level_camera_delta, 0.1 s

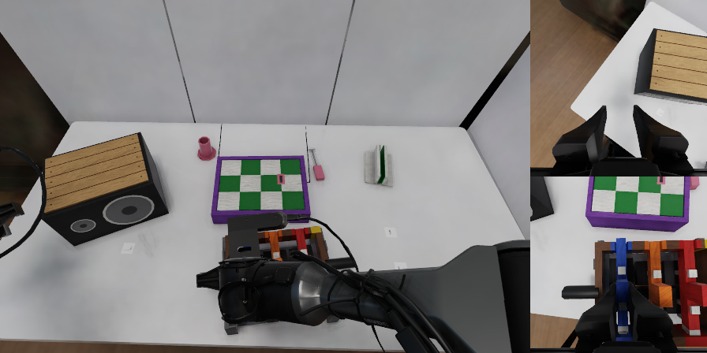R -32 550 200, -4 91 41, 99 -1 11, 16. L -464 456 225, -25 89 39, 84 0 54, 43. Camera 637, 0 79 61, 100 0 0

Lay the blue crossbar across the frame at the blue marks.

R501500497500501500484 L500500500500500500502
